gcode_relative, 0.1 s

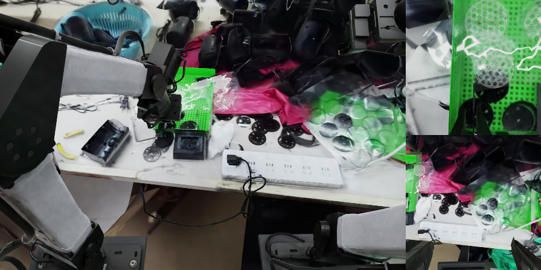R 275 -281 301, 46 -2 -89, -2 -100 1, 92. L 356 106 35, 42 -1 -91, -5 -100 -1, 11. Camera -91 9 565, 59 -1 -81, -1 -100 0

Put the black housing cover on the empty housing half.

T2 G91 G1 X0.5 Y0.4 Z8.8 A-0.6 B-1.2 C0.1 S10.1
